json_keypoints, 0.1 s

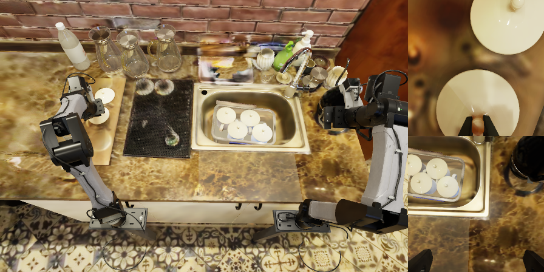R 275 -394 306, 48 0 -88, 1 -100 1, 92. L 441 511 55, 38 13 -91, 33 -94 0, 12. Camera -140 47 964, 46 -2 -89, 1 -100 2
{"right": {"points": [217.5, -393.9, 411.5, 274.5, -338.0, 305.9, 276.0, -450.0, 306.9]}, "left": {"points": [395.5, 494.4, 165.1, 446.5, 495.7, 55.4, 436.0, 525.5, 55.4]}}

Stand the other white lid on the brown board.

{"right": {"points": [217.4, -393.9, 411.6, 274.5, -338.0, 306.1, 276.0, -449.9, 306.9]}, "left": {"points": [395.9, 495.6, 146.7, 444.1, 502.6, 36.5, 437.3, 521.3, 36.6]}}
